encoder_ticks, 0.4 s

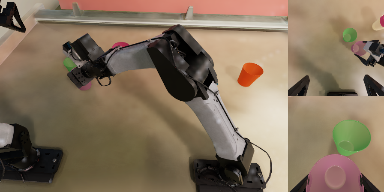R joints 59 132 99 -6 0 0, 325 221 82, 40 66 -63, 85 -52 0, 78. L joints 12 77 97 -85 5 10, 271 353 307, 44 0 -90, 1 -100 0, 95. Camera -142 -65 562, 61 4 -79, 7 -100 0
2717,3550,3170,1981,2049,2045,78,2189,2921,3151,1085,2108,2165,95

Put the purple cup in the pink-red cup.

2700,3466,3256,1805,2053,2046,68,2189,2921,3151,1085,2108,2165,95
